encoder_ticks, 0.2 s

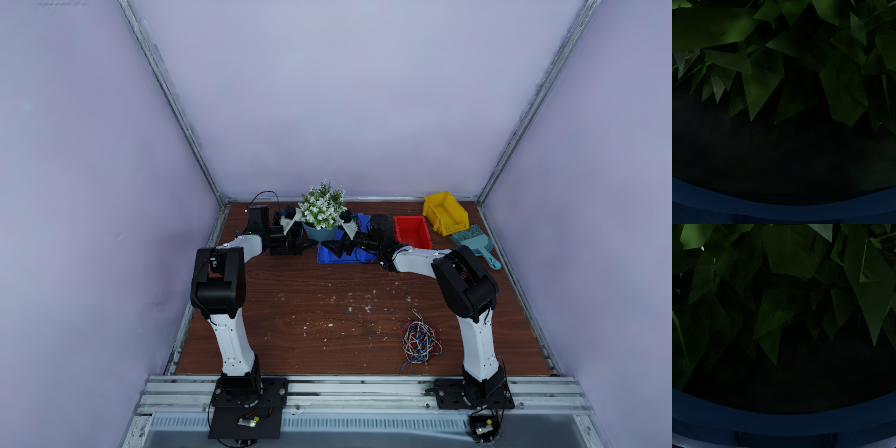R joints 33 122 75 35 -35 -3, 431 91 166, 36 92 -16, 93 -37 -6, 88. L joints 1 114 71 4 76 35, 436 151 168, 21 -97 -15, -97 -22 5, 89. Camera -124 56 881, 64 2 -77, 1 -100 -1
2425,3435,2905,2446,1645,2011,88,2062,3343,2853,2095,2914,2446,89

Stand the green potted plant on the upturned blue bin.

2366,3426,2917,2429,1590,1979,84,2005,3392,2918,2225,2869,2320,85
